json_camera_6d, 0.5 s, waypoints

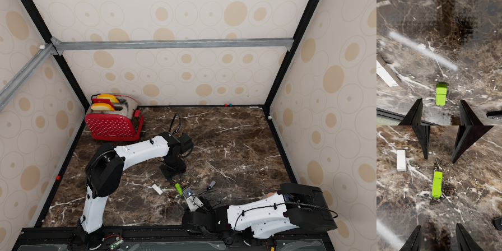R 10 327 799, -39 -8 92, 81 -51 30, 45. L -62 241 866, 6 75 66, 85 -38 36, 46. Camera 867, 0 -65 -76
{"right": {"position": [0.010, 0.327, 0.799], "rotation": [-0.446, -0.856, -0.263, 0.805, -0.511, 0.300], "gripper": 0.045}, "left": {"position": [-0.062, 0.241, 0.866], "rotation": [-0.517, -0.541, 0.664, 0.854, -0.377, 0.358], "gripper": 0.046}}

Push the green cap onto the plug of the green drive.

{"right": {"position": [0.000, 0.300, 0.782], "rotation": [-0.318, -0.887, -0.336, 0.851, -0.423, 0.311], "gripper": 0.046}, "left": {"position": [-0.069, 0.214, 0.855], "rotation": [-0.504, -0.555, 0.662, 0.861, -0.384, 0.334], "gripper": 0.046}}
